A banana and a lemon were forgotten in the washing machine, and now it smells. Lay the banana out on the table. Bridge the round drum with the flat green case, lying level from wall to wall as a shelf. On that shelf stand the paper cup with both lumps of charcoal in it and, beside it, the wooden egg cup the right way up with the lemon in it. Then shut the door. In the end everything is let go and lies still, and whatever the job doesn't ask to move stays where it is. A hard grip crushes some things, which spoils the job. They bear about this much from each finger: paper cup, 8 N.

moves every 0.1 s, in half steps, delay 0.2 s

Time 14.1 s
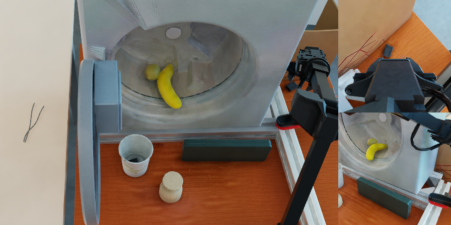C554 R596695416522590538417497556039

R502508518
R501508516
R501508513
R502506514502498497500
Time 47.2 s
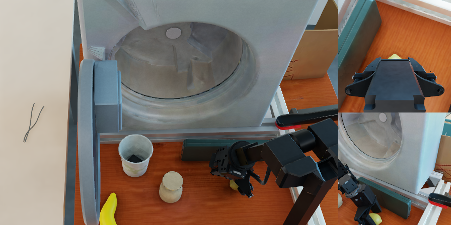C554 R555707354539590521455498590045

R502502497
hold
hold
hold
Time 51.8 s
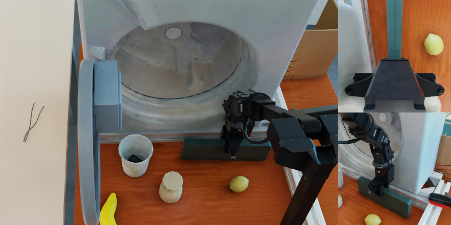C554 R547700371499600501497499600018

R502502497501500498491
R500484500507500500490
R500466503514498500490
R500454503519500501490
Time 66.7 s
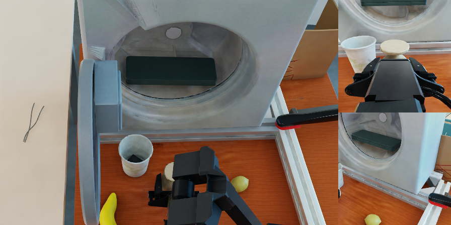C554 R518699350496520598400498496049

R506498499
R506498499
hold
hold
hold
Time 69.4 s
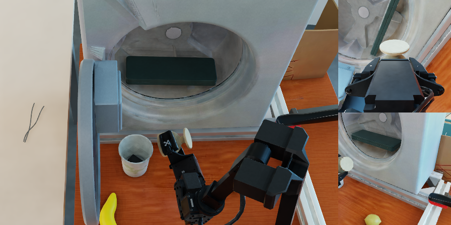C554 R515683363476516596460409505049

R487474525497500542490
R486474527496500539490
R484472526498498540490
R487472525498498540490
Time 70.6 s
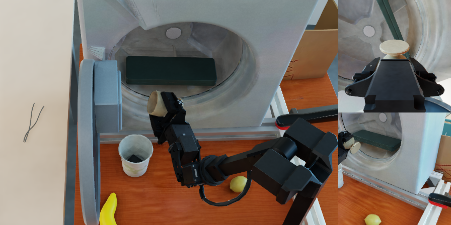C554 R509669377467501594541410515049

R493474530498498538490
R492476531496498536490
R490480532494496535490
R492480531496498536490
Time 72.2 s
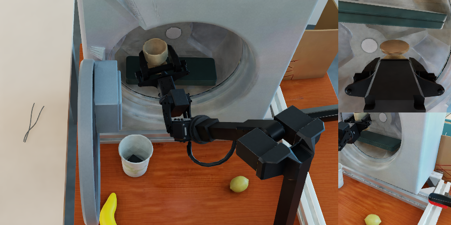C554 R506656398471481594596489527049

R495504514502498511490
R495504514502498511490
R495508514500498510490
R495506514500498510490
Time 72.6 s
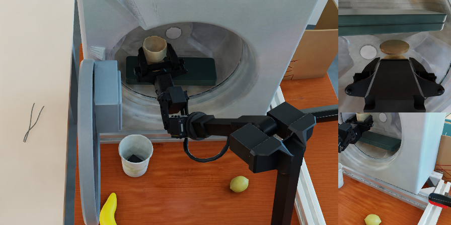C554 R505657401472480594596499528049

R497502510503500507490
R499500504
hold
R498498503
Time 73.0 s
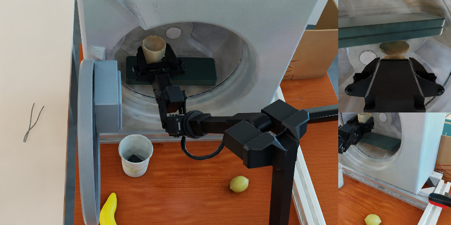C554 R505658402473479594596503529049

R498498503
hold
hold
hold
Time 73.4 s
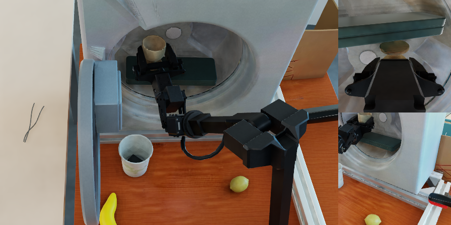C554 R505658402473479594596503528049

hold
hold
R493506503
R489512502501498498490
R487514501
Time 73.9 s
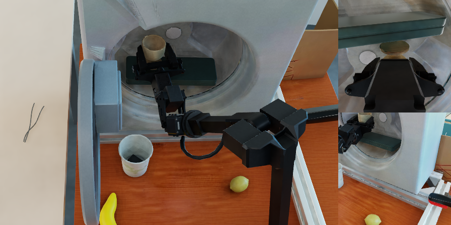C554 R505658403473478594596504528049

R487512501
R492512501
R496516499498498499490
R497514498
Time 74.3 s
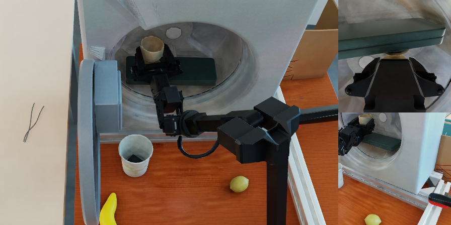C554 R504660404474478594596503528049

R500508497
R498504499
R498502499498500499514
R498502499498500499509
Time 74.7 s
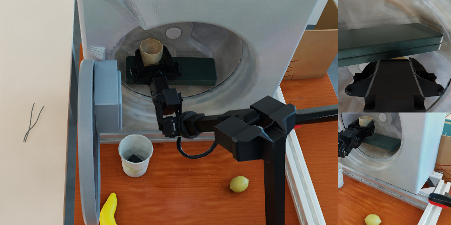C554 R504662404473478594596503528049

R498502499498500499507
hold
hold
hold
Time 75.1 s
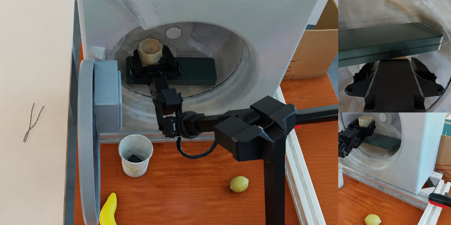C554 R504662404473478594596503528056

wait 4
R509500474
R519498452499502502500
R526500440496504502500
R526496440496506502500
R532504444488512503500
R537510448481518506500
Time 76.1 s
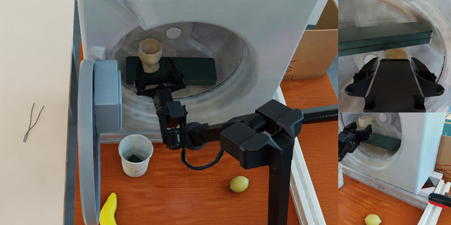C554 R507663396474480595596504527056

R541514456477522505495
R541520460474524506495
R541522463473524507500
R539522466473524507500
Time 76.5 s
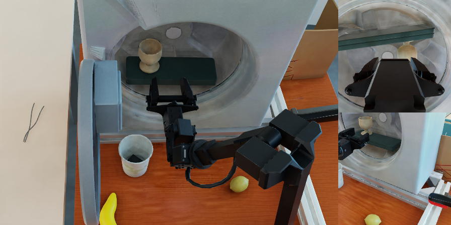C554 R515666386490493599599511511053

R540524467473524507500
R539526469473524507500
R539524469471524509500
R539524469471524509500
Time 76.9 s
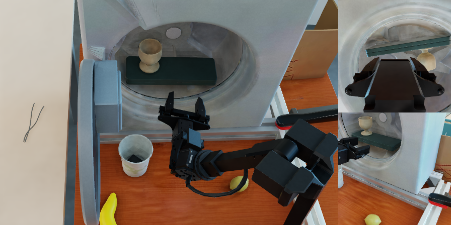C554 R523671380508513599598517490051

R540524467473524510500
R539526466473524510500
R543528467471526509500
R545526468471526509500
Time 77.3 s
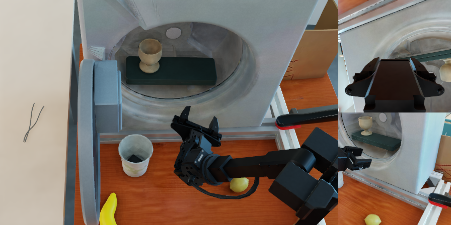C554 R531676374524534591593519468051

R543526467473526510500
R540526465473526510500
R541528463473526510500
R541528463473528510500
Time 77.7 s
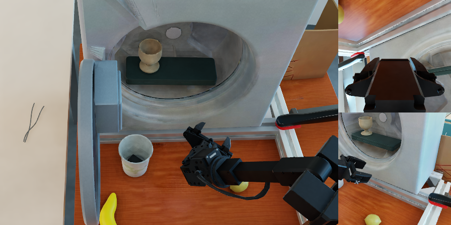C554 R539682367536553577585516449051

R540532462473528510500
R537530462475526511500
R525518476483516507500
R518516481487512505500
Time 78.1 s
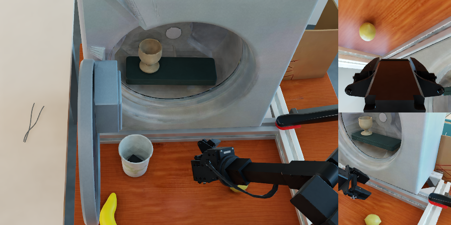C554 R546688359544569557572510432051

R520522480487514505500
R520522480486514502500
R517518483487510501500
R513518485490508503500
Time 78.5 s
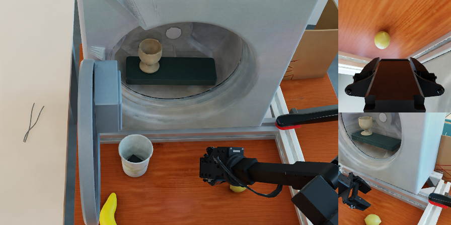C554 R550692356546576545565506424051

R514518488492508501500
R511516491493506503500
R510516490493506503500
R511514488492508501500
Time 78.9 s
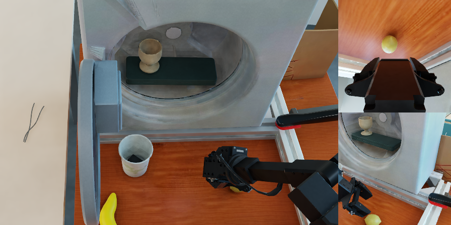C554 R552694354547579539562503421051

R511514488492508501500
R507510493
R505506496
R504504498
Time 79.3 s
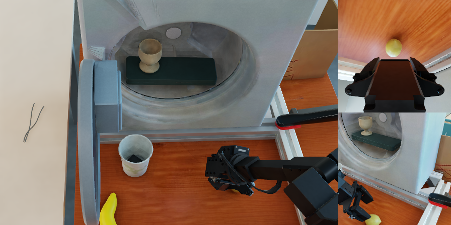C554 R553696353547581535559501419051

R504504498
R502504497
R502502497
R502502497
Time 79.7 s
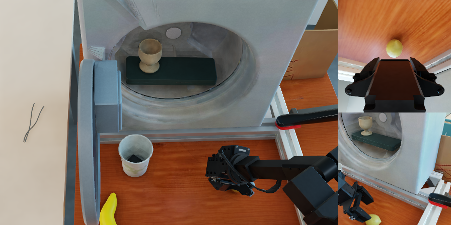C554 R554697352547581534558500419051

hold
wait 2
R505516503501498498500
R510532510
R513536507
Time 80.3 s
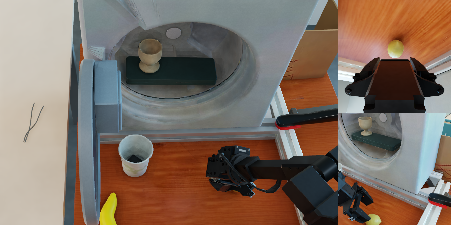C554 R554698352547582534558500419051

R511530505
R509528504
R509528504
R506518502500500500468
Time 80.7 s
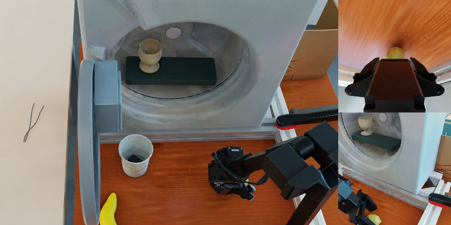C554 R556704354547581534558500419051

R502506501500500500468
R499500502502498501481
R500500503502498501490
R500498503500498500491
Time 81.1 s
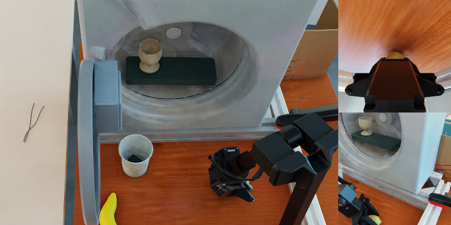C554 R557707354548581534558500419030

R499500502500500500491
R498484503
R498468506503500502490
R496458509505502503490
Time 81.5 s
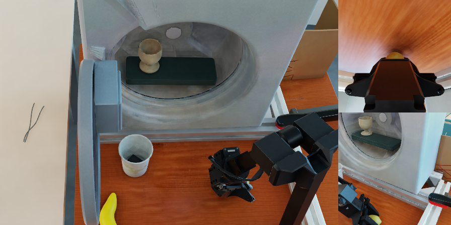C554 R557707354547581534559499419029

R497454510506502502490
R497472508
R497486508
R498494506
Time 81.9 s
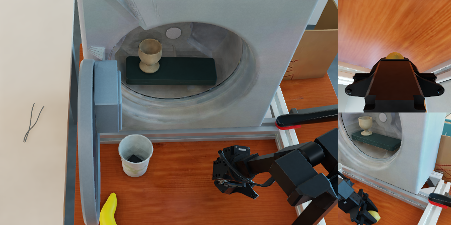C554 R557701353546582533559499420029

R499494504
R499494504
R499494504
R499496504
hold
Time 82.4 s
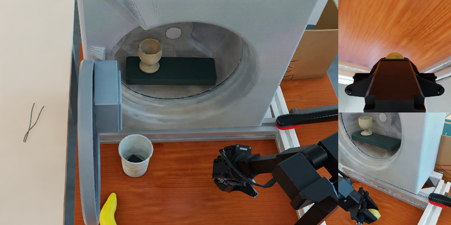C554 R557701354546582534559500419029

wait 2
R490488515507492497490
R477476528511482495490
R467462543516476494490
R460454553520472492490
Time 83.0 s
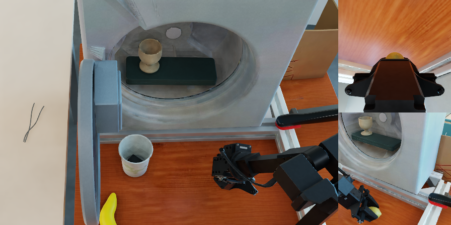C554 R556699356547581536560501420029

R455446556523470492490
R451442558525468493490
R446438558526468491490
R448436556526470491490
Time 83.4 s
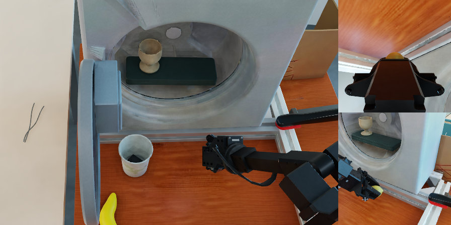C554 R549689366542572555573508433029

R444436554524468490490
R446434552524468490490
R442438550524470490490
R441442549523470489490
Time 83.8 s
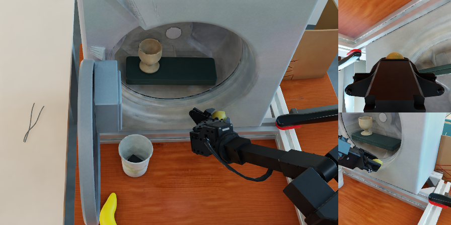C554 R539677377533558574587513452029

R438440549523468489490
R437438546523468489490
R433442546523468489490
R431444544523468489490
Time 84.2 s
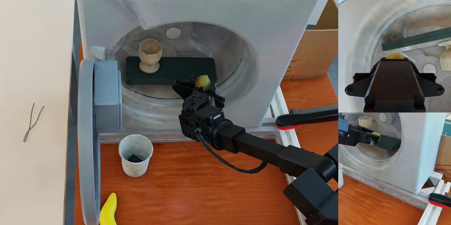C554 R529662388521540589595513472029

R429450545521468488490
R427454544519468487490
R430476539517472487490
R442494530513478492490
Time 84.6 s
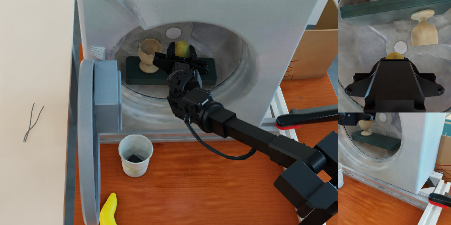C554 R517649397504523597599509494029

R450506521506484495490
R463520513503488495490
R473528507502490497490
R478536504499492494490
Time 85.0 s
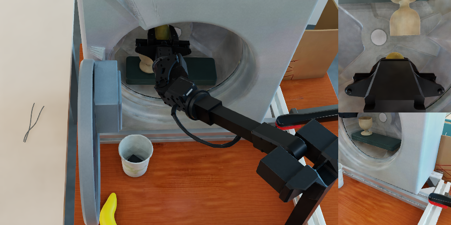C554 R508645403494513599600503506029

R484526501499494494490
R488524499
R492526497
R493528495
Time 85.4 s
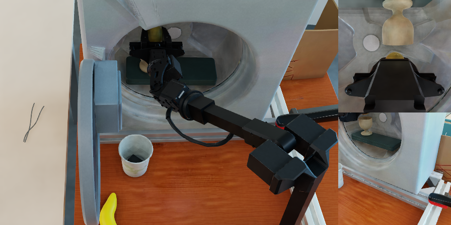C554 R505648404490512599600501510029

R493528495
R493530495495498497490
R495526497495498497490
R495518497497498498514
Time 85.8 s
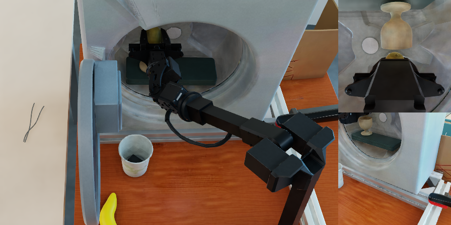C554 R505650404490511599599502510029

R495516497497498498513
R495516497497498498509
R495516497
R495516497
